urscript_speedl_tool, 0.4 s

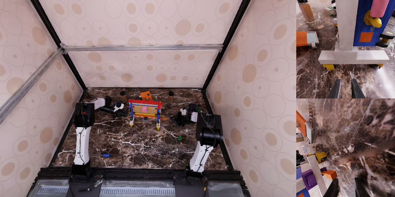R 178 860 504, -64 68 37, 57 74 -36, 25. L -186 843 546, 93 34 -12, -13 0 -99, 20. Camera 885, -1 77 64, 100 1 0

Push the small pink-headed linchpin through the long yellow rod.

speedl(in_tool([0.002, 0.001, 0.001, -0.01, 0.01, 0.00]), a=5) # right
rq_move(192) # right
speedl(in_tool([0.000, 0.000, 0.000, 0.00, 0.00, 0.00]), a=5) # left
rq_move(204) # left
